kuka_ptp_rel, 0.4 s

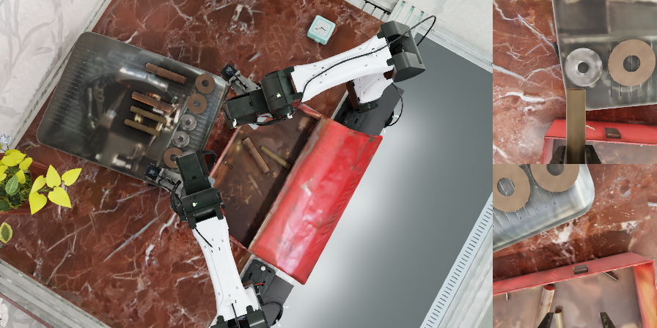R joints 48 87 73 -66 16 59, 234 -114 159, 32 -5 -94, -22 -98 -2, 33. L joints -40 84 70 -60 -18 -41, 267 143 160, 39 5 -92, 6 -100 -3, 14. Camera 102 123 1292, 6 -10 -99, -86 -51 0

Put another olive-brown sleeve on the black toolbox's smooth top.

R: PTP_REL {A1 6.75, A2 3.62, A3 1.23, A4 -0.98, A5 0.34, A6 10.50}
R: GRIP(32.8)
L: PTP_REL {A1 5.26, A2 7.40, A3 8.87, A4 -0.57, A5 1.15, A6 3.20}
L: GRIP(0.0)
